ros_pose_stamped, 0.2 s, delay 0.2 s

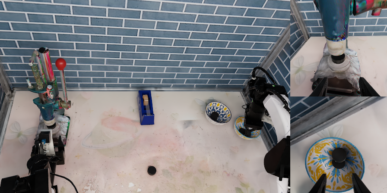R 481 -446 84, 1 -28 -96, -91 39 -12, 44. L 455 364 70, 98 1 -21, 0 -100 -1, 54. Camera 3 194 888, 61 -19 -77, -12 -98 14
right_pose: {position: {x: 0.4813, y: -0.4458, z: 0.0842}, orientation: {x: 0.536, y: -0.832, z: 0.122, w: 0.073}}
right_gripper: {position: 0.0438}
left_pose: {position: {x: 0.4551, y: 0.3639, z: 0.0699}, orientation: {x: -0.779, y: 0.003, z: -0.627, w: 0.007}}
left_gripper: {position: 0.0536}

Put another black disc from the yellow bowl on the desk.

right_gripper: {position: 0.0434}
left_pose: {position: {x: 0.4595, y: 0.3686, z: 0.0680}, orientation: {x: -0.778, y: -0.013, z: -0.628, w: 0.008}}
left_gripper: {position: 0.0541}
